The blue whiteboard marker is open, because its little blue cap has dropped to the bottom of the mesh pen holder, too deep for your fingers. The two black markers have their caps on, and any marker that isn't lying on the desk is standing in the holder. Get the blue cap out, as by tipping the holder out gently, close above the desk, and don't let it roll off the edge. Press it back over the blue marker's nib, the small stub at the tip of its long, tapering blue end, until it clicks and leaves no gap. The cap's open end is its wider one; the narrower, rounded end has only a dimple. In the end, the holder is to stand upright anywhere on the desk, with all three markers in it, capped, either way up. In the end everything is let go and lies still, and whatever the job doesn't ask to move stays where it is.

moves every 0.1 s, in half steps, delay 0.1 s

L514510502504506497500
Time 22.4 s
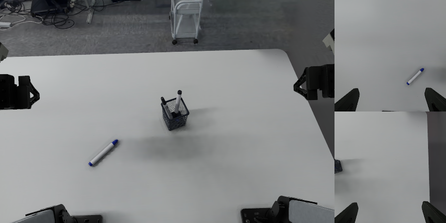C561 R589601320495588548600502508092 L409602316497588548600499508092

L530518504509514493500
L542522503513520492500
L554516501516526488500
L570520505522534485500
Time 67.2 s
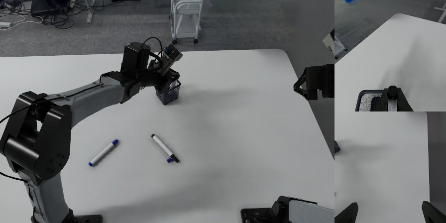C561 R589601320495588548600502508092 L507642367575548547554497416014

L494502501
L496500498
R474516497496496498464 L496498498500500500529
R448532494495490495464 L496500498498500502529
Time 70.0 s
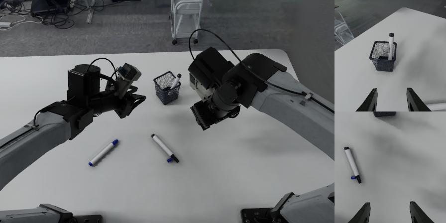C561 R528633316491598519587498549058 L477635341567550555564498423042

R409528499494486501500 L434484447503484504500
R432520499496490503500 L450484465506488503500
R430522497496490503500 L450482463504488502500
R426524497494490501500 L447488453502490502500
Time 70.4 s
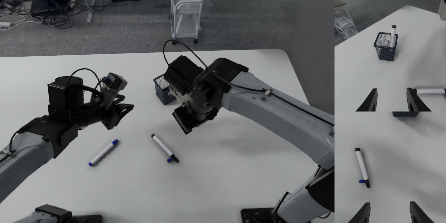C561 R517639316492599514583499556058 L468634333564551558569498427042

R410530495492486499500 L441486442502490502500
R434526494492490499500 L458482463506494501500
R439526490492488499500 L461484461504494500500
R433526492492486501500 L455490454502492500500
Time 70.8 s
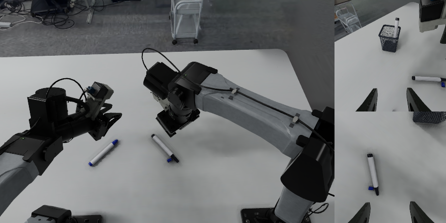C561 R507644316493599510579500562058 L460633325559552561573498431042

R416534491492480499500 L445490443502490502500
R437530488492484497500 L461484461506494501500
R461544487494488497500 L466486465506496501500
R479548489496492500500 L468492464502498500500
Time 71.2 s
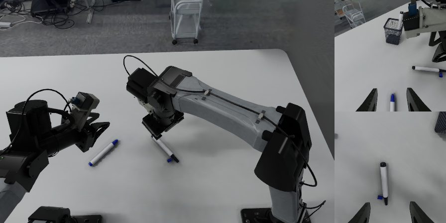C561 R497650315493600506574501567058 L452632318555553564577498436042

R487544490496494500500 L476492469
R494556485493494493500 L481488475506500501500
R494558485493494493500 L481492475504500500500
R494558485493494493500 L481494475502498500500
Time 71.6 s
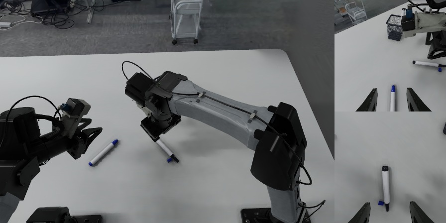C561 R495654316493600506574501567058 L447632313553554565579498438042

R496552483493494493500 L485492478
R496544483493494495500 L488492482504500500500
R496532485494494497500 L494492487
R496526485494494497500 L499492492
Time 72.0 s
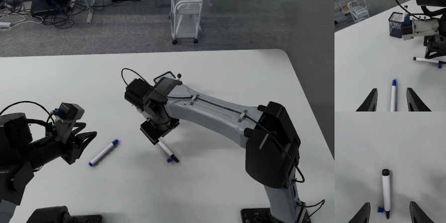C561 R495660315494600505573501568058 L444632310551555566580499440042

R495516489498496498500 L501498494
R495510493 L500502496498502500500
R497504496500498500500 L500504496
R494500499502498500500 L500502498498500500500
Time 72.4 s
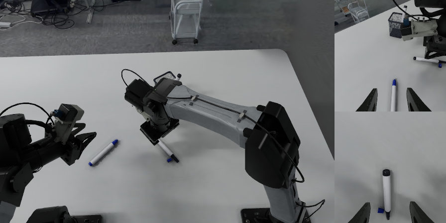C561 R494660315494600504573501568057 L444632310551554566580499439042

R494496499 L500502498
R494496499
R494496499
R494496499
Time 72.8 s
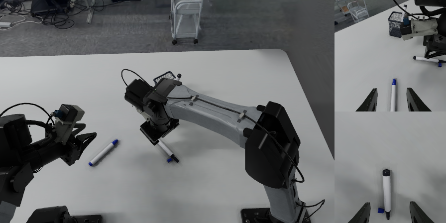C561 R494660315494600504573501568057 L444633310551555566580499439042

R494496499
R494496499
R494496499
R494496499
R494496499
R494496499
R496498500
hold
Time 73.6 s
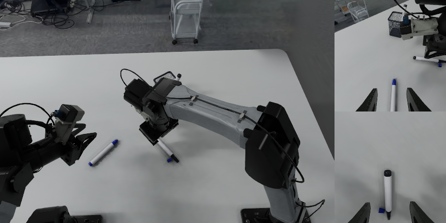C561 R494659315493600505573502569057 L444633310551555566580499439042

hold
hold
R501532494500500498484
R501558490498500498484
R506580485495502493493
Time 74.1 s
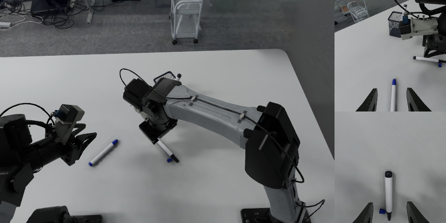C561 R492660315492599506572502569046 L444633310551555566580499439042

R516570482493502489500
R516566486493502491500
R513560492497504494500
R513550492497504496500
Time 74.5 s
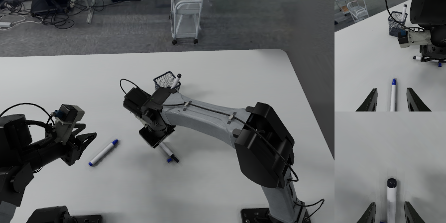C561 R492668314493600505571502570042 L444633310551555566580499439042

R517552490495504493500
R517550490497504494500
R515548492497504494500
R517542490495504493500
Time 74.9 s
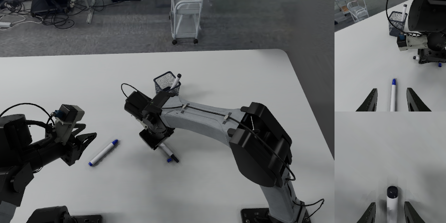C561 R492672314492600505571502570042 L444633310551555566580499439042

R515532490497504494500
R510514497498502498500
R508502501500502500500
R506504501
R506504501
R506504501
R506504501
R506504501
R506504501
R506504501
R508504501
R508504501
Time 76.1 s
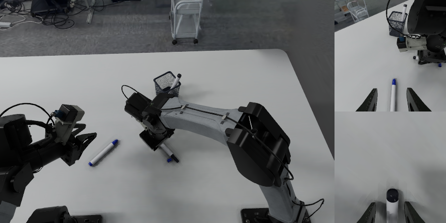C561 R492673314493600505571502570042 L444633310551555566580499439042

R506504499
R506504499
R506504497
R506504499
R506504499498502498460
R506504499498502498460
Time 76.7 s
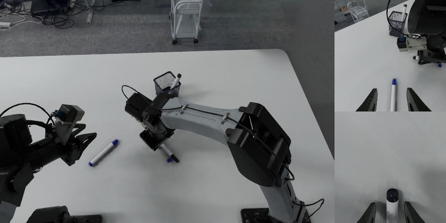C561 R492673315493600506571501570030 L444633310551555566580499439042

R504504497498500498483
R504504497498500498488
R504504497498502500488
R506504499498502500488
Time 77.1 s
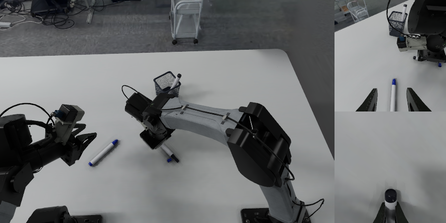C561 R492673315493600506572501570014 L444633310551555566580499439042

R504454499500502502490
R500406500501502504490
R499366512507502511490
R484332532515502522490
R484362530515502522490
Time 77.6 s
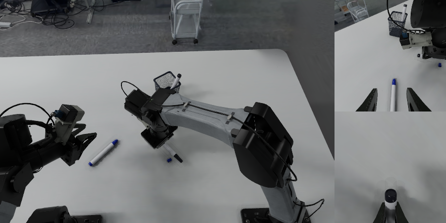C561 R494665313496600504572500570014 L444633310551555566580499439042

R494368535518502520490
R508370535516500514490
R507350539518500516490
R502330545523500523490
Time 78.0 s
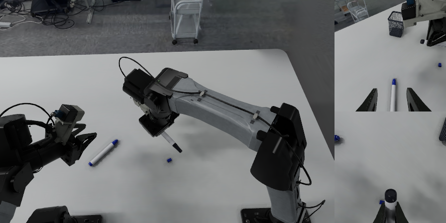C561 R494648317490599509572502569014 L444633310551555566580499439042

R502328549527498530490
R504334549526496534490
R511364558528496534490
R514392564530496534490
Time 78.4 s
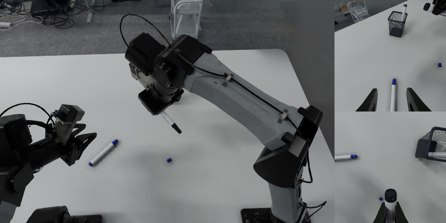C561 R493626325477595520573503569014 L444633310551555566580499439042

R514416568532496536490
R516434563530494534490
R521456557528494532490
R519470557528494532490
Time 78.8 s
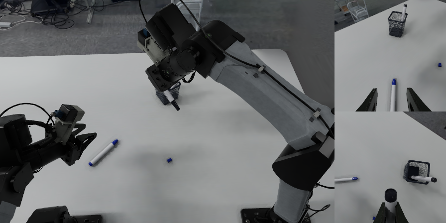C561 R494615339458582538572505569014 L444633310551555566580499439042

R520478553528492532490
R518482553528492532490
R518482551528492532490
R516482550526492532490
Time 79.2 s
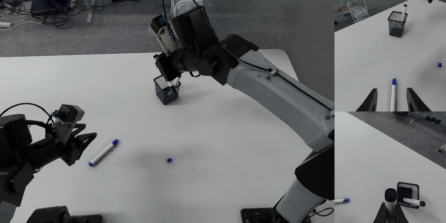C561 R495614353443564552571506570014 L444633310551555566580499439042

R513494554524494531490
R509504558522494531490
R506506533512494520490
R504510535510494519490
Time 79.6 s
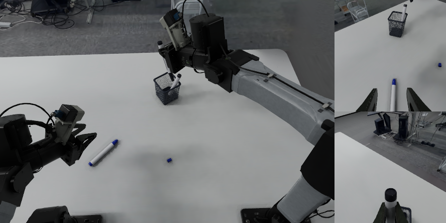C561 R497613364433542562570507571014 L444633310551555566580499439042

R502514549515494524490
R504544545509494521490
R506576529499496512490
R500582512493496505490
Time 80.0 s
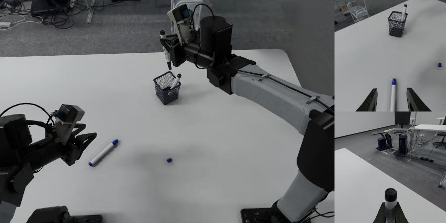C561 R498612372428523565568506573014 L444633310551555566580499439042

R497564508493496505490
R499548508496496503490
R503538508496498503490
R503532506494498501490
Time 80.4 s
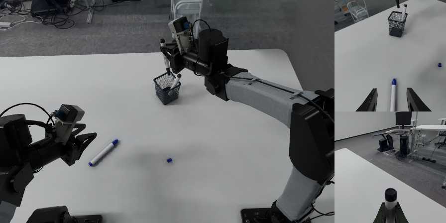C561 R497620373427521565567507574014 L444633310551555566580499439042

R503526504494498501490
R501506506498498502490
R499492508502500502490
R499494508
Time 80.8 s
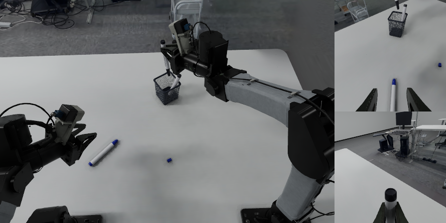C561 R497621373426520564567508574014 L444633310551555566580499439042

R501494508
R501494508
R499494508
R501494508
R501494508
R499494508
R501494508
R501494508
R499494508
R501494508
R501494508
R501494508
R505524511498500500490 L493502495493502509514
R510554513496498500490 L485504492488504519514
R512568514494498499490 L482492500493504523507
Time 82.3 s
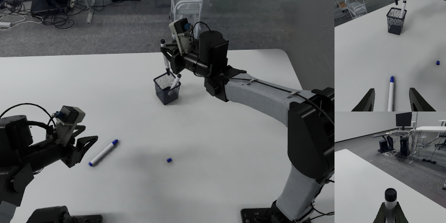C561 R497621374426518565567507574014 L444635307551559562579495439052

R513592506490498497490 L475492505496506530500
R512594498490498497490 L470508496490506533500
R512592487492498497490 L469522490483508536500
R514592482492498497490 L467524492481508538500
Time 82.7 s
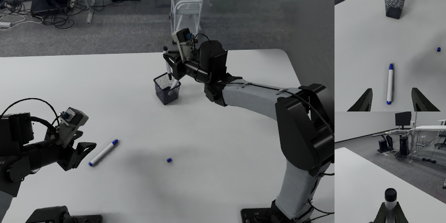C561 R499631375426519565567507574014 L441639304546572553578496438056

R515590478492498497490 L467528494481510538500
R515590478492498497490 L469534494481510538500
R510572485492498497490 L478544499488508531500
R507558491492498497490 L485552504493506521500
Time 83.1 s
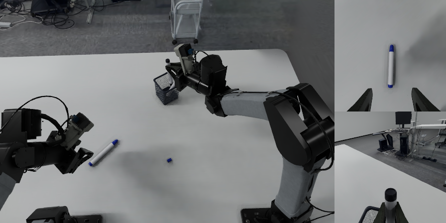C561 R501641372426518565567507574014 L438648301535586538577497436056

R505556493490498497490 L494564503494504515500
R503560492489498495490 L497578496489502511500
R503552492491498495490 L499554496491502509500
R501540490493498495490 L499526496495500505500
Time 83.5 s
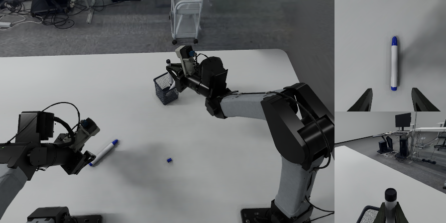C561 R502641372426515566567506574014 L437658301530589533576499435056

R501542490491500495529 L500508500500502504500
R501542492491500495529 L502504500500504500500
R503542492491500495521 L502504500
R502532496493500495500 L504504500
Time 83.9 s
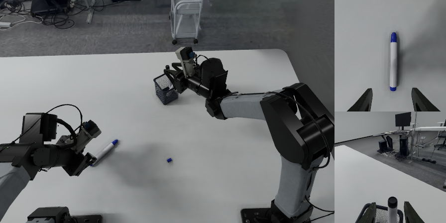C561 R502643371426516565567507574041 L437659301530590532576498435056

R523512481495500495500 L504504500
R541494465495498495500 L502504500
R550472456 L502504500
R556440453 L504504500
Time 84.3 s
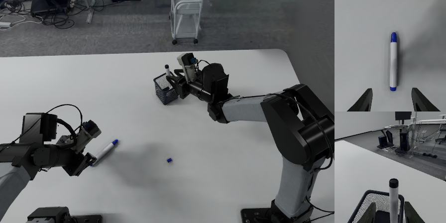C561 R504648368427521564567509574042 L437660301530590532576498435056

R557434445506498501500 L504504500
R549456446500496496500 L504504500
R550474442497498492500 L502504500
R552482438497498490500 L502504500
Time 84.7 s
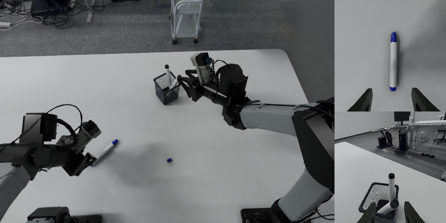C561 R514639360427522565568509573042 L437660301530590532576498435056

R555484432497498490500 L504504500
R557482433497498490500 L504504500
R557486433496498487500 L502504500
R557486433498498488500 L504504500
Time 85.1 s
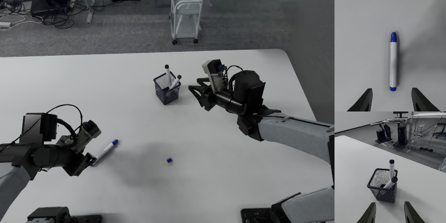C561 R523638351429529565569508572042 L437660301530590532576498435056

R557486433498498488500 L504504500
R557490431498498488500 L504504500
R555490432498498488500 L504504500
R553492432498498488500 L502504500
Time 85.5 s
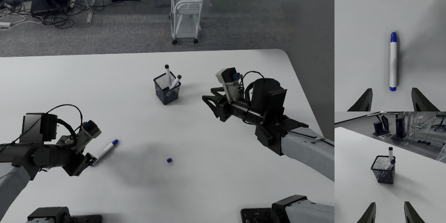C561 R534637338433538564571507570042 L437660301530590532576498435056

R553492432498498488500
R553494434498496488500
R552482436500496488500
R552474438502496486500
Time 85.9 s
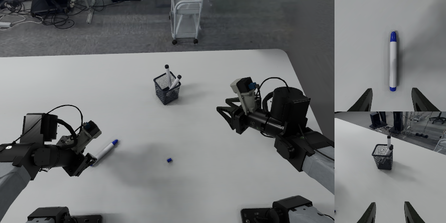C561 R544636328438546563573506568042 L437660301530590531575498434056

R547464443506496487500
R542464451507494489500
R536462458509494491500
R527462465509492493500
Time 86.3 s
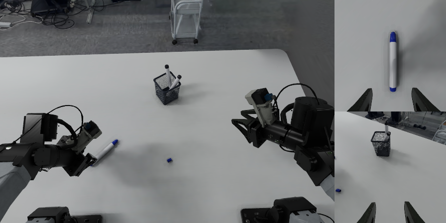C561 R554635317443554562575504566042 L437660301530590531575498434056

R520462470511492493500
R513464475511492495500
R511468479509492495500
R506470487508492497500
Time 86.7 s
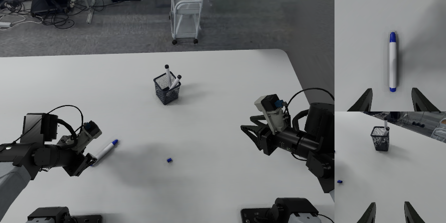C561 R559634312445556562575501566042 L437660301530590531575498434056

R501470494508492499500
R497472496508494501500
R495480495506494501500
R495486495
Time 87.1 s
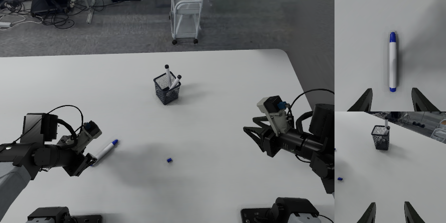C561 R560633311445556562574500567042 L437660301530590531575498434056

R495494495502496500500
R495500495500496500500
R495504495
R497504496
R497504496
R497504496
R497504496
R497504496
R497504496
R497504496
R497502496
R497502496
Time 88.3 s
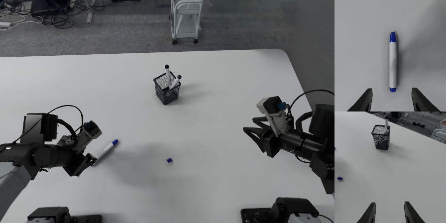C561 R560634311445556562574499567042 L437660301530590531575498434056

R497500496
R496500498
R496500498
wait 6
L505520505502500502486
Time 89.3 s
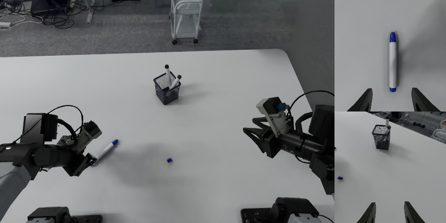C561 R560634311444556561574499567042 L437660301530590531575498434056

L507538507502498502486
L508548501498498504492
L502544498495494505500
L498530500495494505500
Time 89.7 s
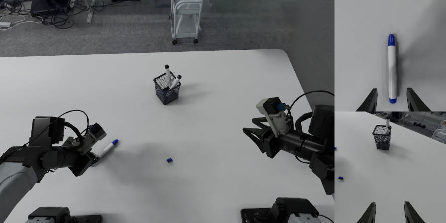C561 R559634311444556561574499568042 L439666302531589533573500432042

L494524499496494503500
L494520501
L496520501
L498520502498498502500
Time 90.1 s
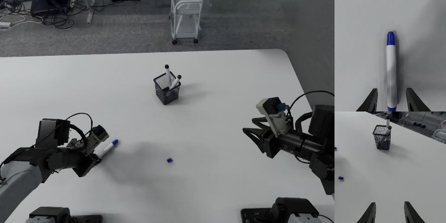C561 R559634311444556561573499568042 L440670302530590532574499433042

L498520500
L498518500
L498514500
L498508500
